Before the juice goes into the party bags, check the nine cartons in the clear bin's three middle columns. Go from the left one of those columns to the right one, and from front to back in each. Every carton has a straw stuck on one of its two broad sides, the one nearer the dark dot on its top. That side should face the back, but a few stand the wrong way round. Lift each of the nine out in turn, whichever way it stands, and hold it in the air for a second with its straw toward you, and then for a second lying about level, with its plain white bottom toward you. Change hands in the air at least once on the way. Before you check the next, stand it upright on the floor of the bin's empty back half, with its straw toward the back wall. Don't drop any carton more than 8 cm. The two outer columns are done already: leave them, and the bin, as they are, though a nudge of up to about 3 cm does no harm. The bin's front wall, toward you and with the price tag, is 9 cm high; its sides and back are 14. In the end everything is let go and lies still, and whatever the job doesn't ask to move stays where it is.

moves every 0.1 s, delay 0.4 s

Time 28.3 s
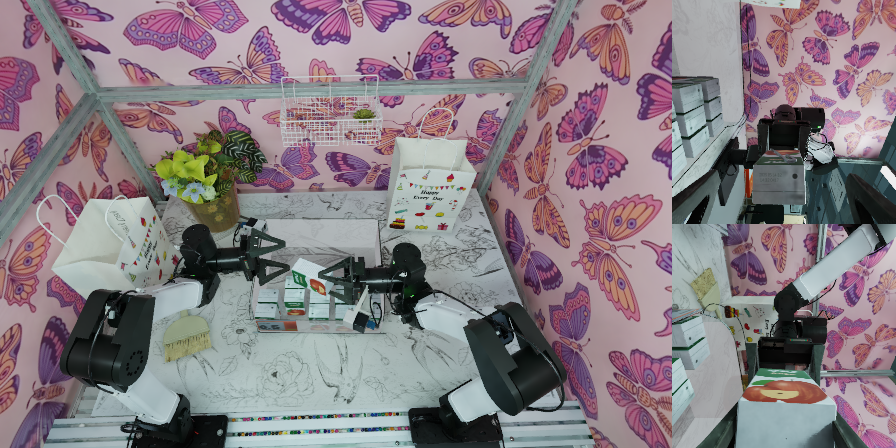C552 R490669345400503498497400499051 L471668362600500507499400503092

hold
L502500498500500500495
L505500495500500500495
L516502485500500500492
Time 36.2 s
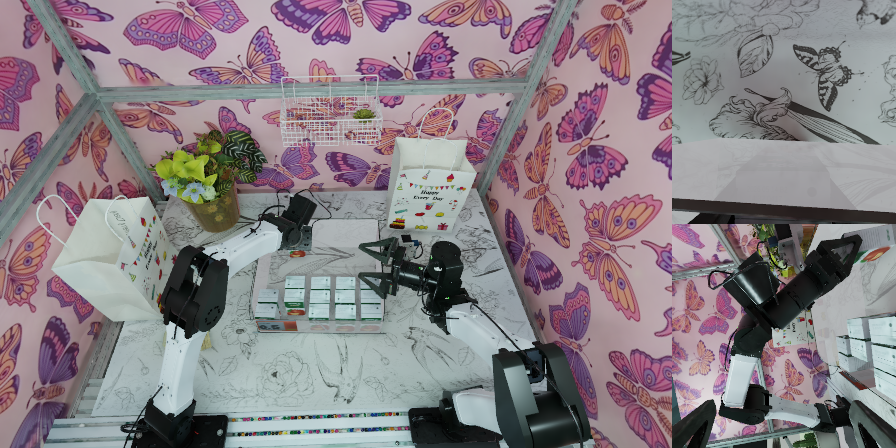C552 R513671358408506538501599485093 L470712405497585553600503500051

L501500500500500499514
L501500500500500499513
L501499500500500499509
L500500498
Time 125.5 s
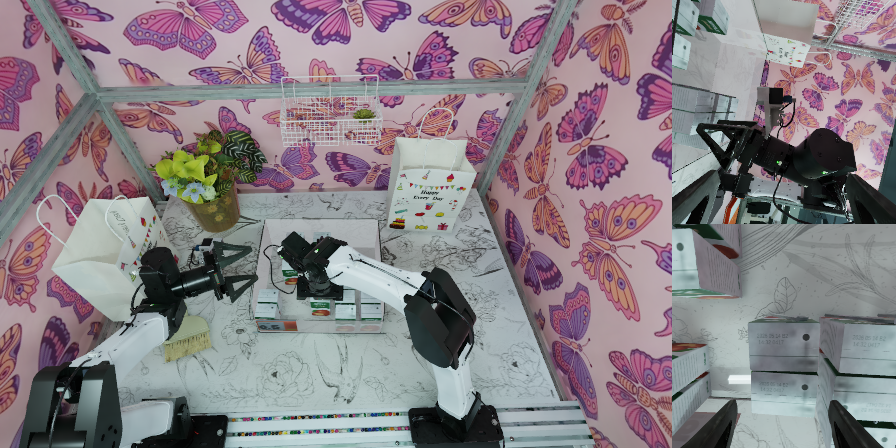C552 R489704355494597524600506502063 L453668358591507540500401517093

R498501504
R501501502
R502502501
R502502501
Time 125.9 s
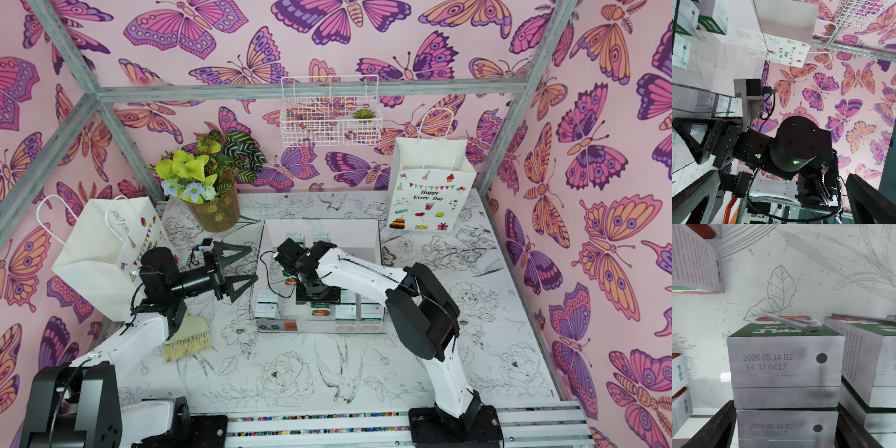C552 R488711356498598520600501501063 L453668358591507540500401517093

R502502501
hold
hold
hold
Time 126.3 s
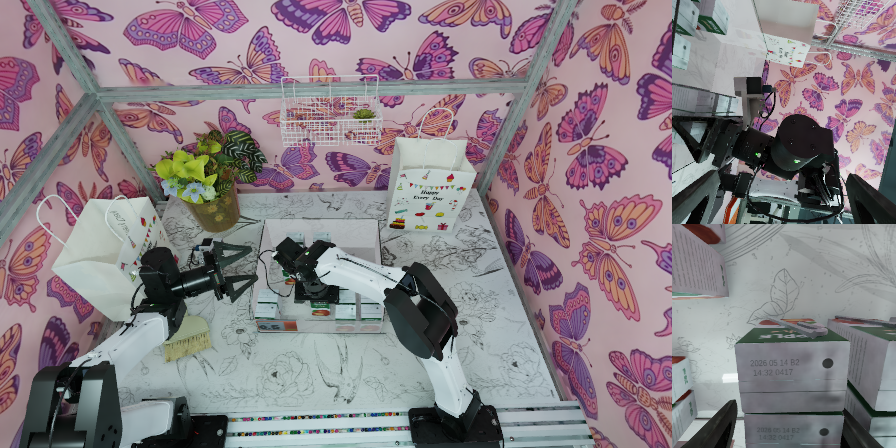C552 R487711356498598520600502500063 L453668358591507540500401517093

hold
hold
R500500501500500500493
R500500501500500500493
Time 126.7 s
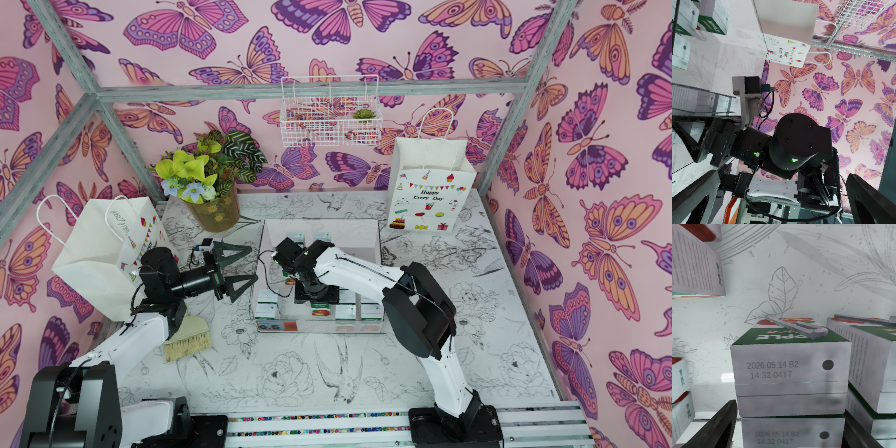C552 R488712356499598519600501499063 L453668358591507540500401517093

R500500501500500500486
R499500500500500500486
R498496500500499501486
R498492499500499501486
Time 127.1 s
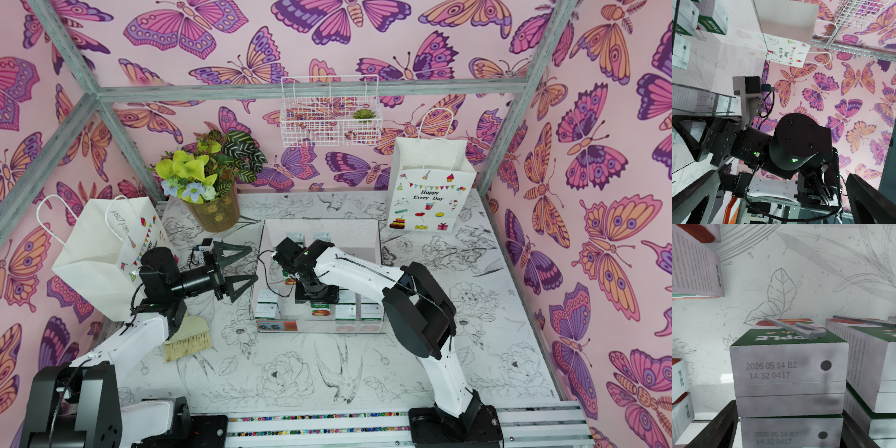C552 R488712356500598520600500499059 L453668358591507540500401517093

R498473496500500501486
R498453494500500501493
R498431490500500501493
R499418485500499501493
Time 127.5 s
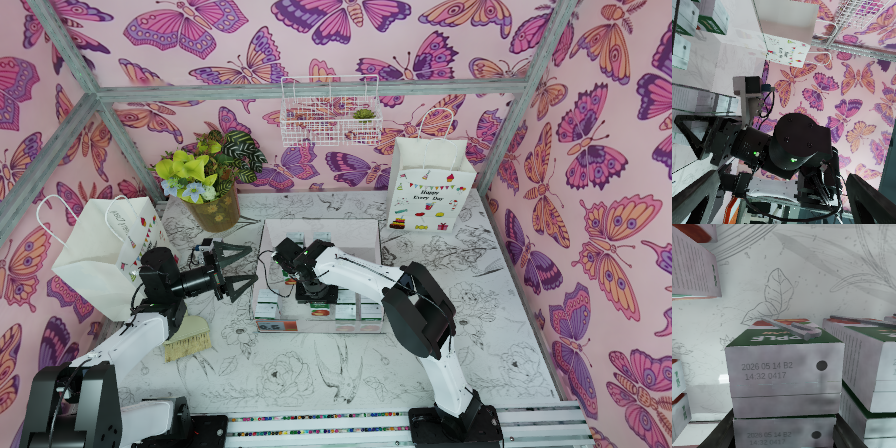C552 R488712356501598520600499499050 L453668358591507540500401517093

R503422478499496501490
R508433473498492501490
R512458473497476504490
R511470476498460509490
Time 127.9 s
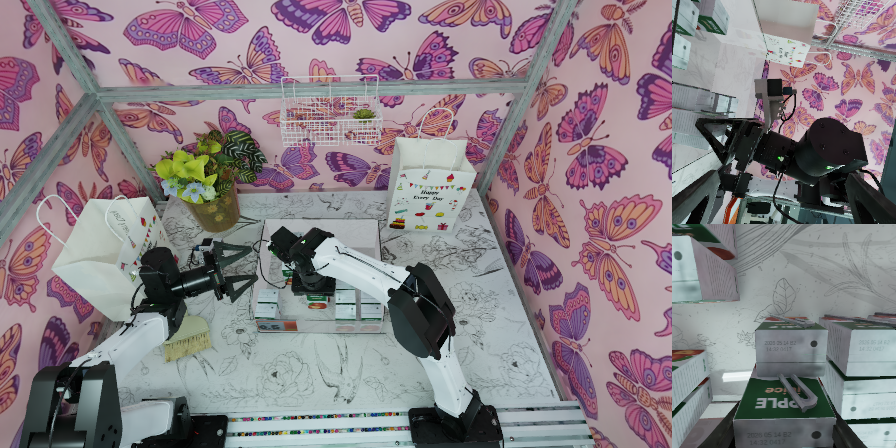C552 R485696357499598521600501499050 L453668358591507540500401517093

R506474483505442517490
R498473492511430525490
R489473501521423532490 L501500500
R481471504528419536490 L502500500
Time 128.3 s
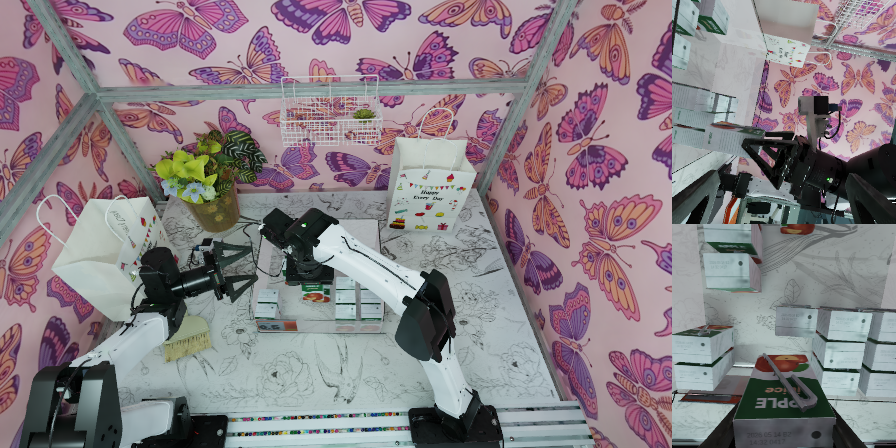C552 R486683352496598519599502510050 L453668358591507540500401517093

R476471503538418539490 L506500500
R473467502545419542490 L510500500
R473463501553424544490 L515500500
R474457500560428547490 L518500500
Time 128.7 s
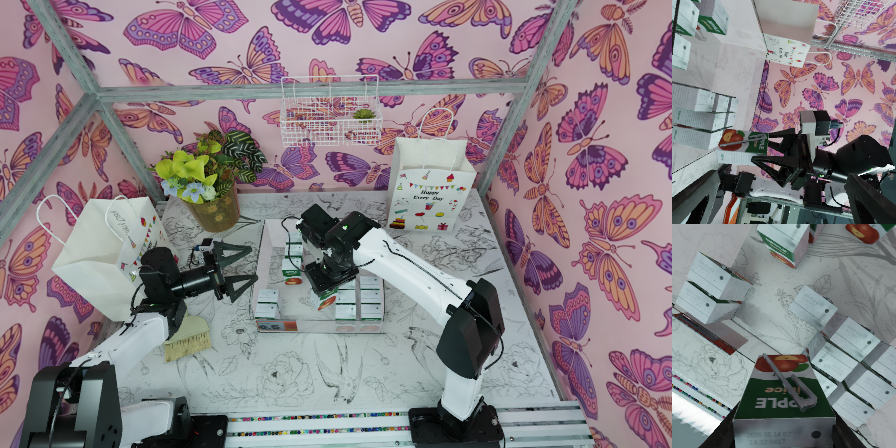C552 R493682349467594509570517570049 L453668358591507540500401517093

R475453499567434549490 L517500501
R477450497572439551490 L515501502
R480448496578447553490 L510500503
R483446494582453555490 L506500502
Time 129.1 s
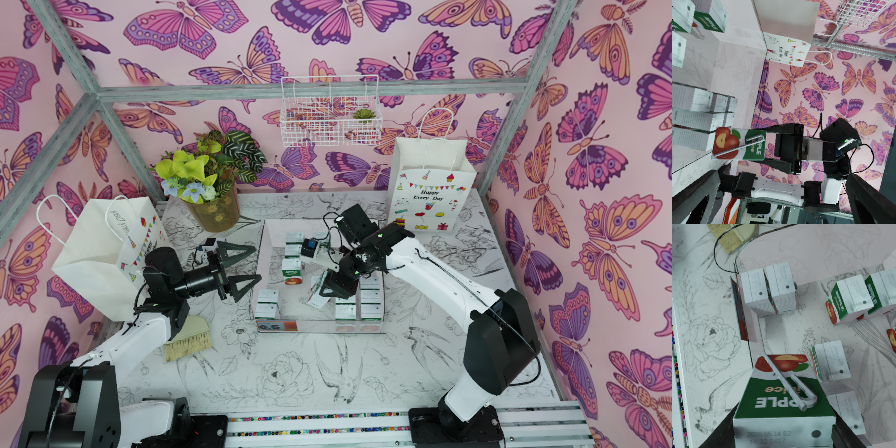C552 R492683351439579502513507599049 L456668358591507540500401517093

R487445492581462553490 L503500502
R490443491579469551490 L502499501
R493450490566476542490 L502500500
R498461487554481534490 L502500500
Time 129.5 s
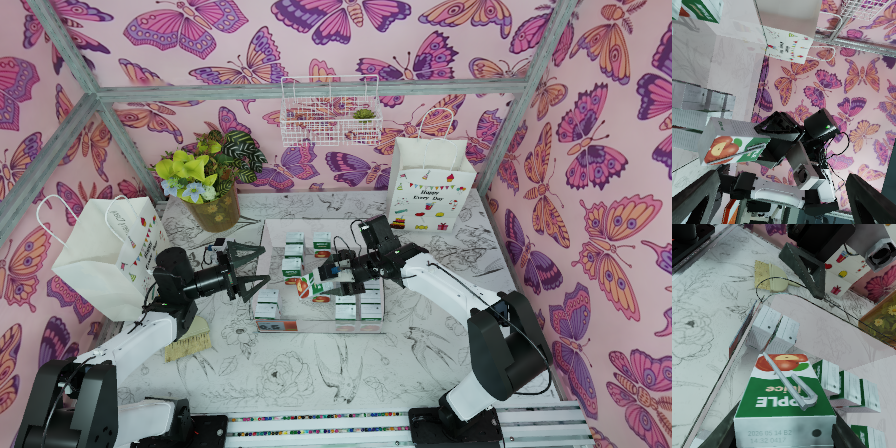C552 R488683353410544498471446579050 L460669358592507540500402518093

R502466485542485526490 L502500499
R504467484532489519490 L502500499
R505468484524491513490
R505474486517493509490
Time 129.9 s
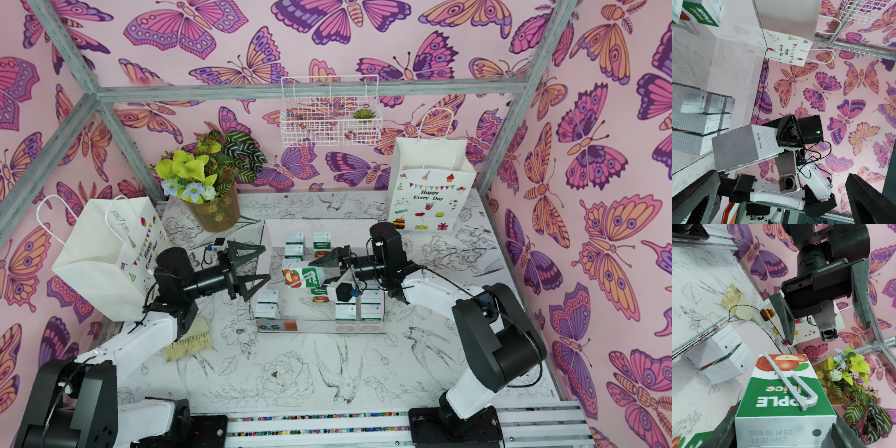C552 R485677354402518496482413546050 L460668358591507540500402517093

R505481488512495506490
R505485489509496504490
R505488490507497504490
R504489492506497503490
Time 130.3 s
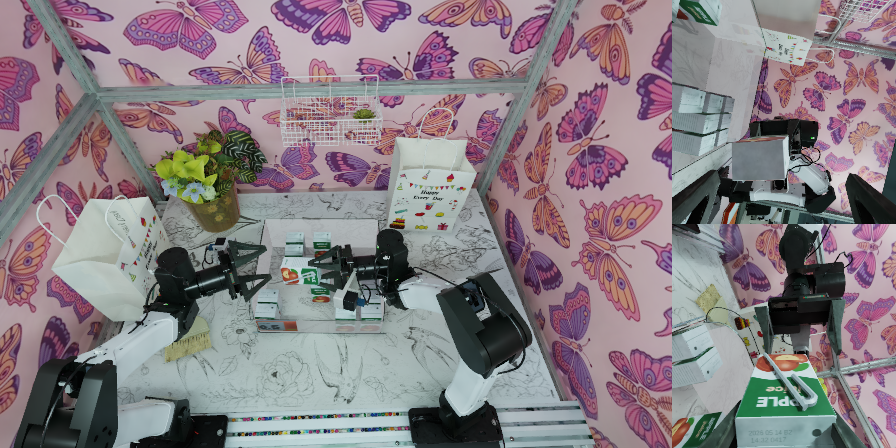C552 R484673353400504491494403523050 L461668358591507540500401517093

R503488494506498503490
R502489496504499502490
R501492498503500501490
R500498500
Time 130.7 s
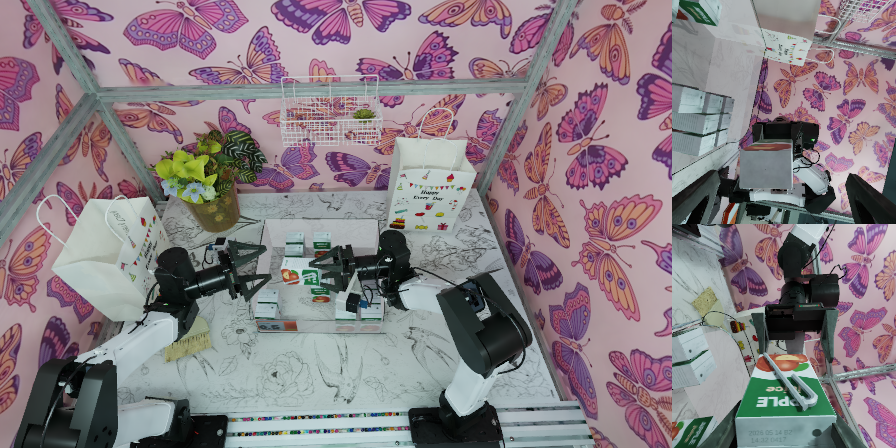C552 R485671352401502488496402519050 L461668358591507540500401517093

R499502502
R499504502
R499504502
R499503502
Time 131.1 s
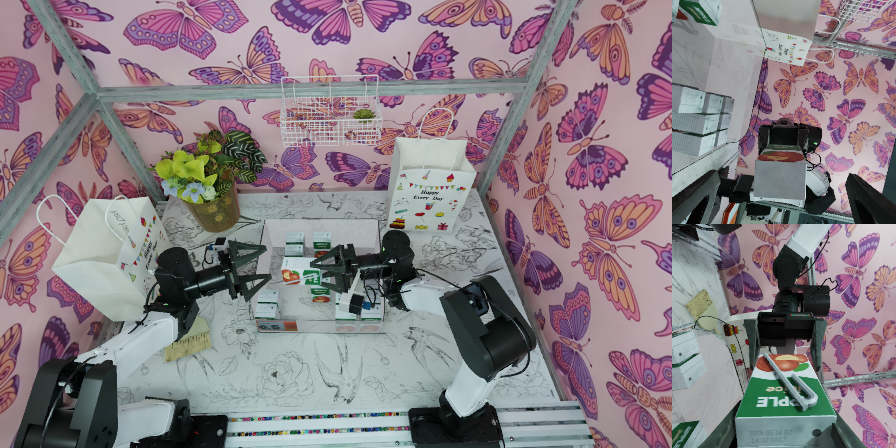C552 R485668350401500486498401513050 L461668358591507540500401517093

R499503502
R499503502
R499502502
R499501502
hold
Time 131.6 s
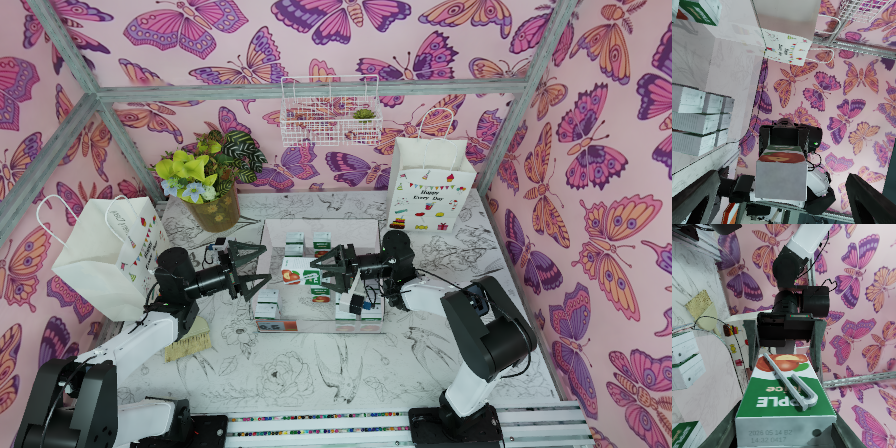C552 R485668350401500486498401513050 L461668358591507540500401517093

hold
hold
L504501499499500500495
L507500498500500500495
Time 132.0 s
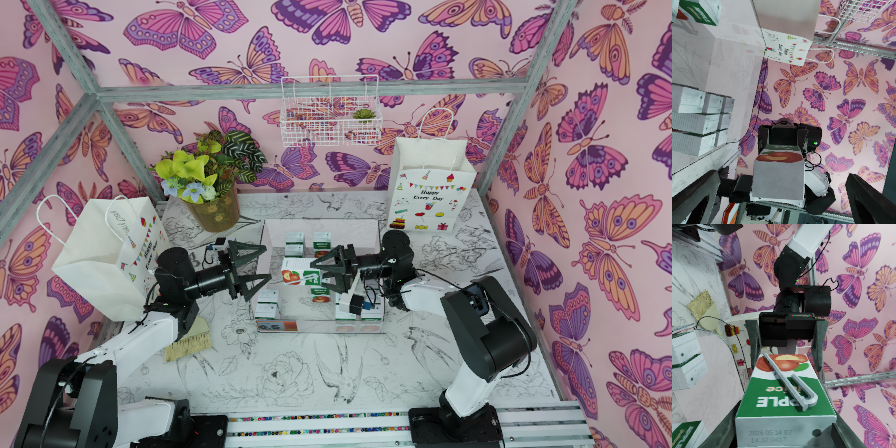C552 R485668350401500486498401514050 L461668358591507540500401517093

L521500494500500500492
L533500492500500500492
L539499491501499499492
L536498494501497499492
L521498501501495499492
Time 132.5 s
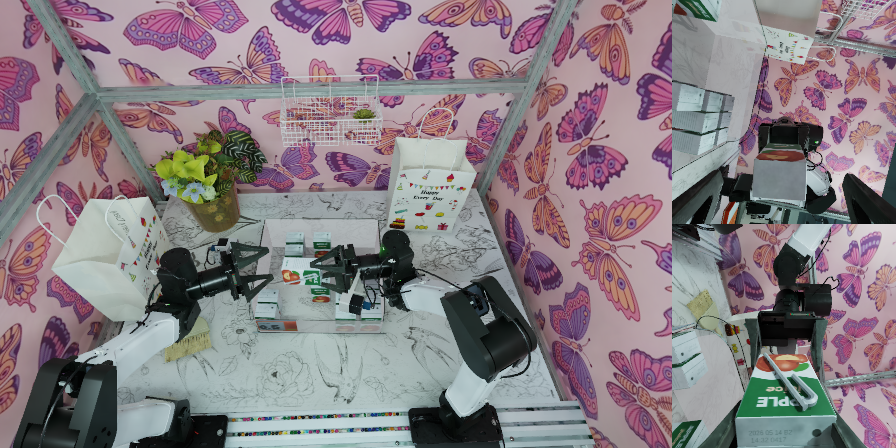C552 R485668350401500486498401514050 L463669358592507540500402518087

L510499507500495500492
L501500509500495500492
L499500508500496500492
L498499507501497500492
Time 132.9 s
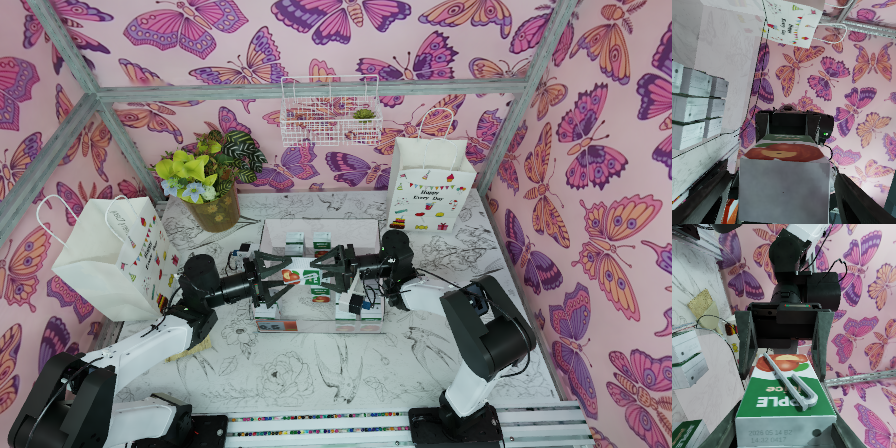C552 R485668351401500487498401514050 L476669352593507535501401517075

L499499506501498500492
L499499505501499500492
L499498504501499500492
L499499503500499500492
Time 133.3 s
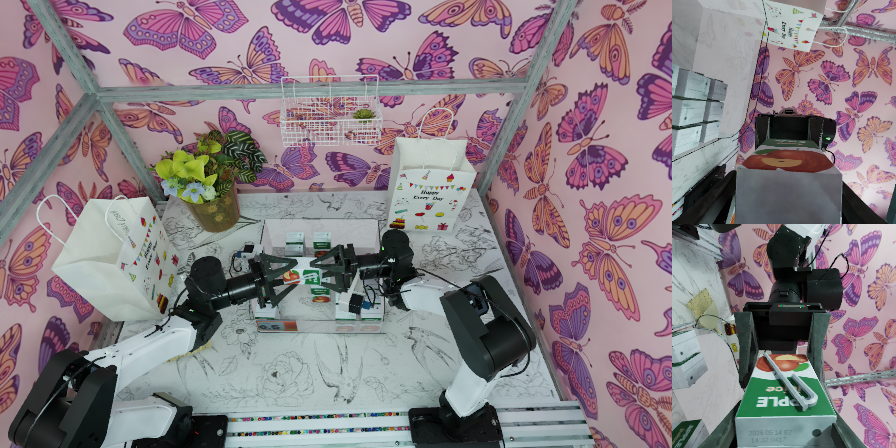C552 R485668351401500487498401514050 L478669353592508538501402517063

L500500502500500500492
L500499502500500500492
L500499502500500500495
L500499501500500500506
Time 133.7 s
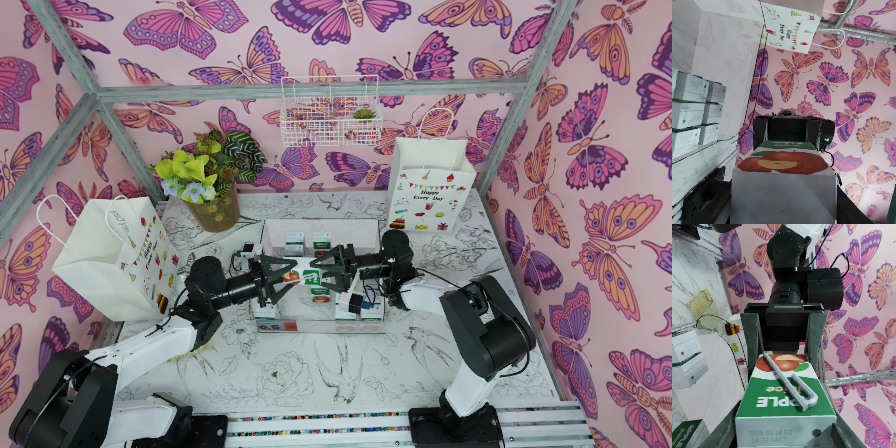C552 R485669351401500487498401514050 L478669353592507539501401517052

hold
hold
hold
R501499499500500501540 L500499501500500500490
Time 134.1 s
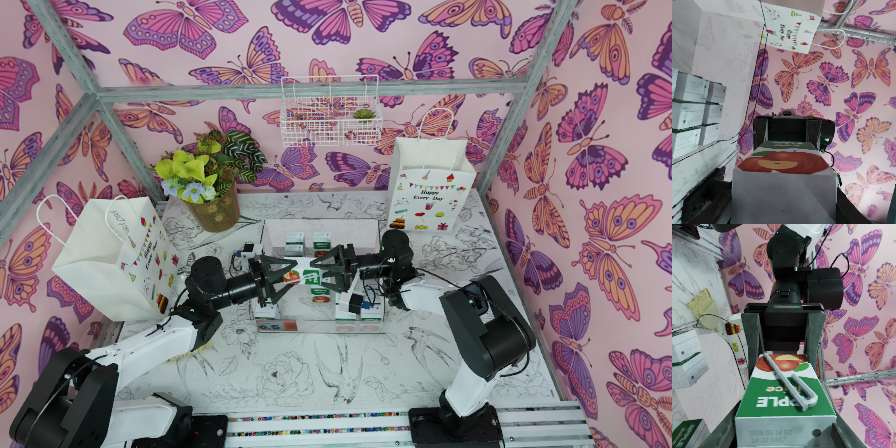C552 R485669351401500487498401514050 L478669353592507539501401517051

R502499499500500501540
R514501498499500500529 L500497501
R525504496497500499505 L500491500503500498490
R535506494496499498500 L500489500506500499490
R539507490496498498500 L500489500507500499490
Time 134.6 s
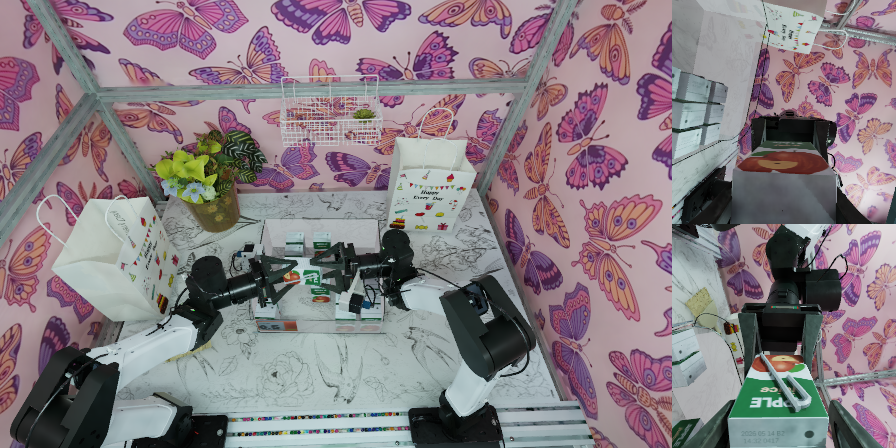C552 R485668351401500487499401513076 L478670354592509539502402519051

R528507491493497498500 L500490501520498505490
R517508493489496498500 L500490502532496511490
R509510498474496496500 L501490504550494522490
R508511504460497494500 L501490505564492530490
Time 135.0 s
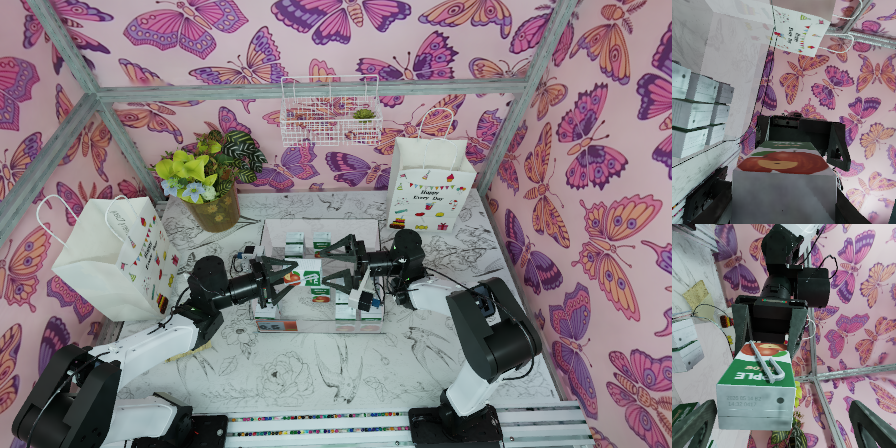C552 R492666352401499490500401511092 L478672354591510539502402520050

R509513512443499493500 L501492506571491539490
R509513517431499492500 L499496509574489544490
R508516518422499492500 L497498511574488549490
R508515517419499492500 L496500512573488553490
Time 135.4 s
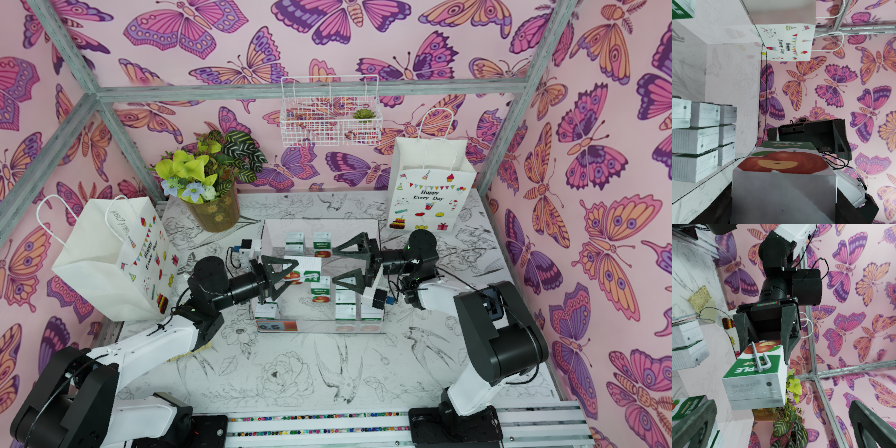C552 R498665352401498488500402518092 L478670356589510545515401493050

R507514515417500493500 L495499512571488557490
R507514514416500493500 L495498511569488560490
R505515510415500494500 L495497512566488563490
R504516507414500495500 L495497512564488565490
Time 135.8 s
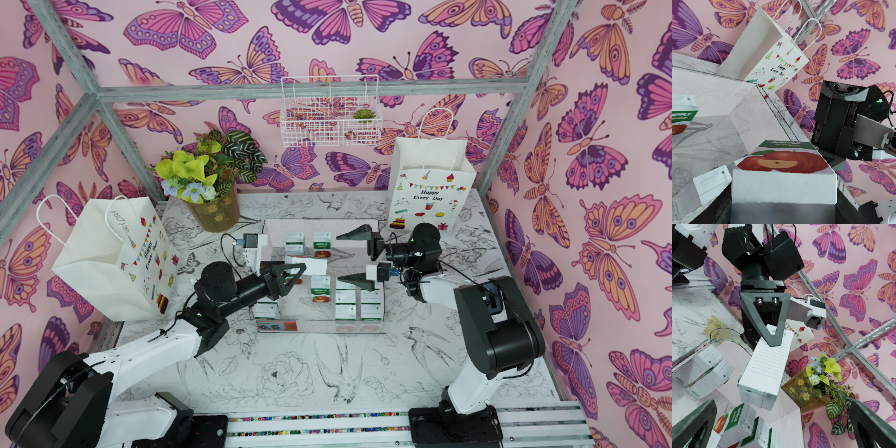C552 R500665358400498490495425566092 L480669357581511558552441438050

R502517503414501496500 L495497511561488568490
R502516502414502496500 L495496511558487570490
R502515502415503497500 L495493509552488567490
R502514501416503497500 L494490508547489562490
